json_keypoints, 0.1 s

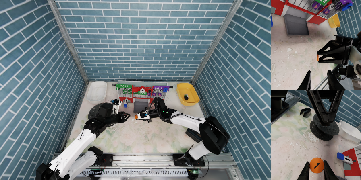R 243 36 159, 1 91 -41, 89 18 42, 25. L 226 107 208, 45 -71 -53, -24 -67 70, 30. Camera -126 60 893, 64 -1 -77, 0 -100 1
{"right": {"points": [242.1, -73.1, 207.9, 223.2, 32.4, 149.5, 263.0, 40.4, 168.2]}, "left": {"points": [171.9, 192.5, 272.4, 220.3, 89.9, 225.9, 232.5, 123.8, 191.0]}}

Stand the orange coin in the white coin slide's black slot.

{"right": {"points": [248.5, -68.9, 225.4, 240.0, 41.9, 179.0, 257.3, 45.4, 188.4]}, "left": {"points": [172.9, 190.4, 276.0, 219.3, 86.5, 230.5, 231.9, 119.5, 195.3]}}
